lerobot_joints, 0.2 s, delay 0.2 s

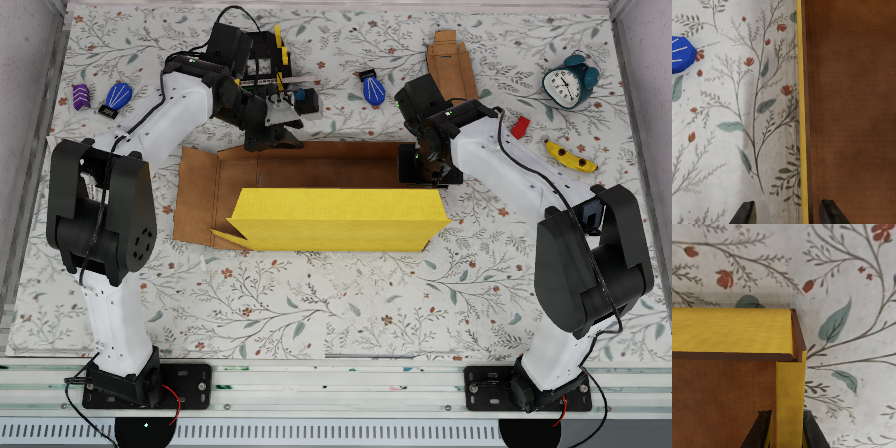R joints 26 111 79 -51 3 26, 351 -143 46, 15 1 -99, -1 -100 -1, 19. L joints -16 124 94 -44 39 69, 419 74 76, 5 -67 -75, -100 0 -6, 33. Camera -6 11 867, 31 -1 -95, 1 -100 1
{"right_j1.pos": 25.7, "right_j2.pos": 110.9, "right_j3.pos": 79.4, "right_j4.pos": -50.8, "right_j5.pos": 2.6, "right_j6.pos": 26.1, "right_grip.pos": 21, "left_j1.pos": -16.1, "left_j2.pos": 124.2, "left_j3.pos": 94.3, "left_j4.pos": -44.1, "left_j5.pos": 39.0, "left_j6.pos": 69.2, "left_grip.pos": 37}

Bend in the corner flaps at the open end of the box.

{"right_j1.pos": 26.0, "right_j2.pos": 112.6, "right_j3.pos": 79.6, "right_j4.pos": -50.3, "right_j5.pos": 3.6, "right_j6.pos": 26.2, "right_grip.pos": 8, "left_j1.pos": -13.9, "left_j2.pos": 120.0, "left_j3.pos": 101.7, "left_j4.pos": -58.9, "left_j5.pos": 39.9, "left_j6.pos": 67.4, "left_grip.pos": 38}
